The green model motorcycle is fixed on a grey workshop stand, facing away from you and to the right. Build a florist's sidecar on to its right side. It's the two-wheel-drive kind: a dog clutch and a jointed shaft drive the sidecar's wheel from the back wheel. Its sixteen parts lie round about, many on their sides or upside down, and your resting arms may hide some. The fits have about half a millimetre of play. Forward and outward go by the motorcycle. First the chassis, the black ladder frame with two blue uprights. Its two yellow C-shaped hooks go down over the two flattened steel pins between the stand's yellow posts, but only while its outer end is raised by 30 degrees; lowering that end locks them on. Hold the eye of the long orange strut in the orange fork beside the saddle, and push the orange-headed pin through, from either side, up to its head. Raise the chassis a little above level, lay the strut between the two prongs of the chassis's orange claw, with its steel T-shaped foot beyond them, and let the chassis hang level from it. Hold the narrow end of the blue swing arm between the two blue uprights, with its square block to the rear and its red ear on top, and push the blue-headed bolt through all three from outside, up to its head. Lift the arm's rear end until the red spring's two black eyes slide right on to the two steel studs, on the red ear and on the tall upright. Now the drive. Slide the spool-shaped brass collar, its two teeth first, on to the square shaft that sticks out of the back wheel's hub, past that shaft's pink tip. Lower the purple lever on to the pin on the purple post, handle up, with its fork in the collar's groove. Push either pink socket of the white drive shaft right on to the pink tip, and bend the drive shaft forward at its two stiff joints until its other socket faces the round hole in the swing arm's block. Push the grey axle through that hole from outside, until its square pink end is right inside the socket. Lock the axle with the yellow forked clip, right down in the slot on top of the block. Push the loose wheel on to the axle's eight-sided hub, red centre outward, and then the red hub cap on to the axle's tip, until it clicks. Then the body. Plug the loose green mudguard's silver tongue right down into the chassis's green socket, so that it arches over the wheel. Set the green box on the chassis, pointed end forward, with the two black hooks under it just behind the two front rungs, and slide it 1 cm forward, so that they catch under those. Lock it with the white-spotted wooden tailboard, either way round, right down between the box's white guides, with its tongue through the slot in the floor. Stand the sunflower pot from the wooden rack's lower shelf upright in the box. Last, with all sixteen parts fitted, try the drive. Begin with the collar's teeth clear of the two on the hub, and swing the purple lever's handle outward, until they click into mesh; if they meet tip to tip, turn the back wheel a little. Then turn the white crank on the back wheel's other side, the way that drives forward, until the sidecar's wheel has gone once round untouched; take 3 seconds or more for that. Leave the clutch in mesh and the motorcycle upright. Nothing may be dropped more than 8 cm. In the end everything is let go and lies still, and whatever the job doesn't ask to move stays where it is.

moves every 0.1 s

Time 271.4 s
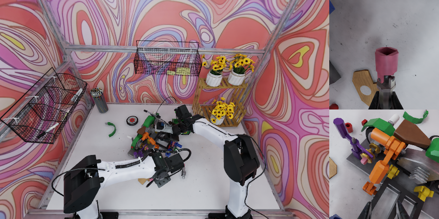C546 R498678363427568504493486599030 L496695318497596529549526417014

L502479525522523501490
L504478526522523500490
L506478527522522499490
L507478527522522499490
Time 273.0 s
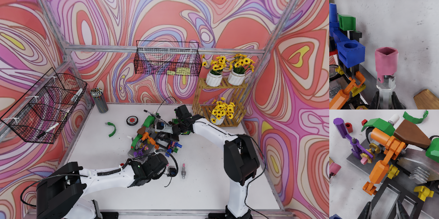C546 R498678363427568504493486599030 L494694336523574564481568429014

L513473518515512492490
L512473517514511492490
L510474515512509492490
L508475513511508492490
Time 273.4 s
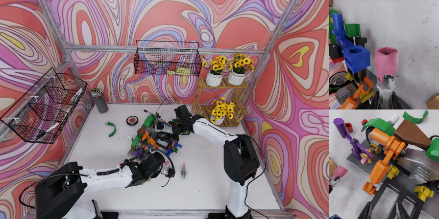C546 R498678363427568504493486599030 L496693339530569566471573437014

L507476513511507492490
L507476512511506491490
L507477513510506491490
L507477513510506491490
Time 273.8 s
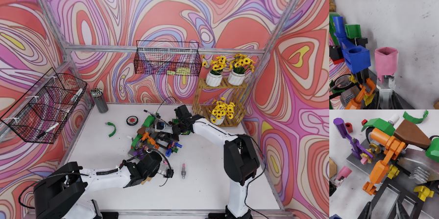C546 R498678363427568504493486599030 L495694340534566567467575442014

L505477515509504491490
L504479516509503491490
L504479514508502491490
L503482512506501491490
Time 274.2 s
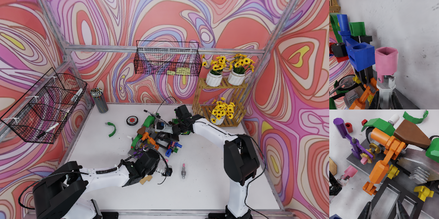C546 R498678363427568504493486599030 L495693343537564568467577446014

L502485510505500492490
L501488510505500493490
L499490510504499493490
L499491510504499494490
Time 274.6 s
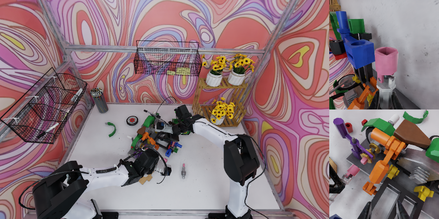C546 R498678363427568504493486599030 L494694344537564568467577446014

L501489509504499494490
L503487508504499494490
L504486507505500493490
L504486507505500493490
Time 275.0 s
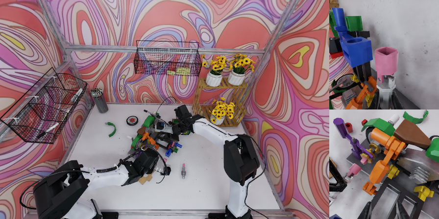C546 R498678363427568504493486599030 L493694344537564568467577445014

L504486507505499493490
L504485507504499493490
L503486507504499494490
L502489505503499495490
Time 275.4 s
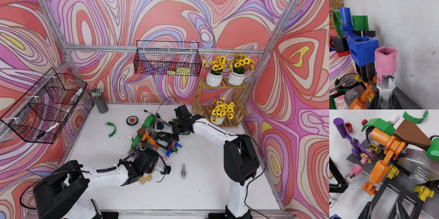C546 R498678363427568504493486599030 L494693345538561569470579447014

L502491503502500496490
L502494501
L501495500
L500497500
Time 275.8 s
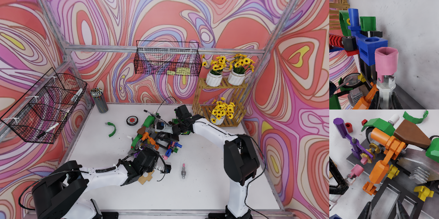C546 R498678363427568504493486599030 L494691346540559570472581448014

hold
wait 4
L496501500500499501490
L493502500
L493502500501499501490
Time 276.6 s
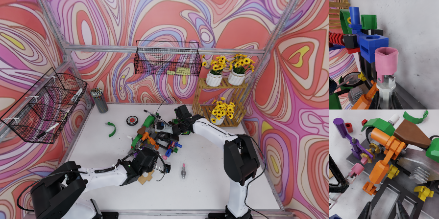C546 R498678363427568504493486599030 L493691346540559570472581448014

L495501500
hold
L500497501
L501497501
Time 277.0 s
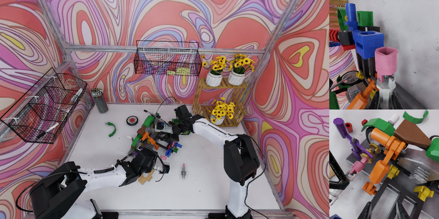C546 R498678363427568504493486599030 L492692346539559570472581448014

L501497501
L501498501
hold
hold
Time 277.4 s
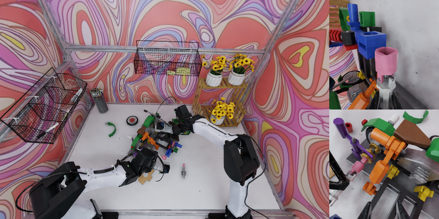C546 R498678363427568504493486599030 L493691346540559571472581448014

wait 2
L500500500
L499500500
hold
L498500501
L498500501
